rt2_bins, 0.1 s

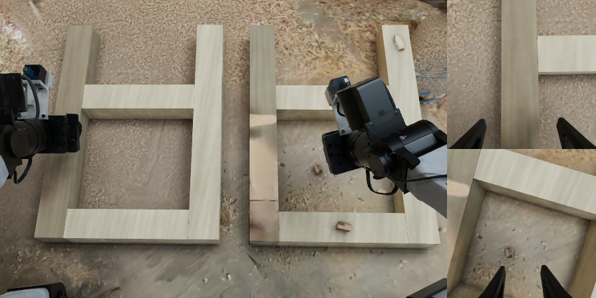R 292 -185 102, 39 12 -91, 27 -96 -1, 41. L 335 337 92, 49 0 -87, -2 -100 -1, 78. Camera -1 -1 859, 36 3 -93, 0 -100 -3

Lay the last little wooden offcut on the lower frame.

0 125 130 122 128 127 128 142 128 128 128 128 128 128 44
